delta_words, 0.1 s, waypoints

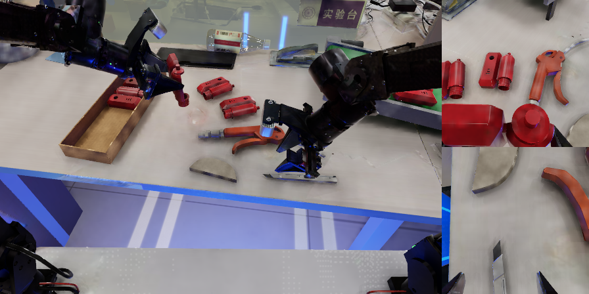R 112 438 379, -51 86 9, 16 -1 99, 54. L -103 329 511, 79 53 31, 36 0 -93, 68. Camera 491, -2 73 69, 100 2 0

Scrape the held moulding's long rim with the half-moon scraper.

R left 67 up 19 away 5 tipaway 1 cw 9 tipleft 2 open 9 L near 1 tipaway 0 close 40
